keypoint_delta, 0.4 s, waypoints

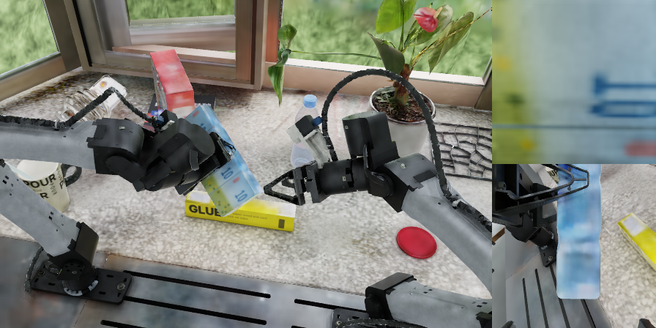R 70 588 570, -87 44 24, 45 50 74, 78. L -51 596 640, 47 52 71, 70 -71 4, 84. Camera 833, 1 68 73, 100 -2 0

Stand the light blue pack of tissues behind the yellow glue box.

R499493505495487514504495514 L500500500491509499510490501
